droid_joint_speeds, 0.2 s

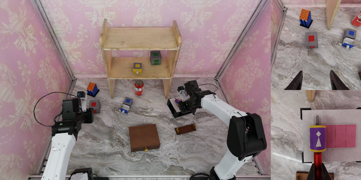R joints 14 100 73 -41 -2 -4, 388 -209 96, 35 11 -93, 30 -95 0, 12. L joints 6 58 50 -38 4 4, 298 323 203, 71 0 -70, 0 -100 0, 50. Camera -119 70 883, 64 1 -77, 0 -100 -1

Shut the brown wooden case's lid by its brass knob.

[0.00, 0.00, -0.13, 0.13, 0.00, 0.01, 1.00, 0.00, 0.00, 0.00, 0.00, 0.00, 0.00, 0.48]
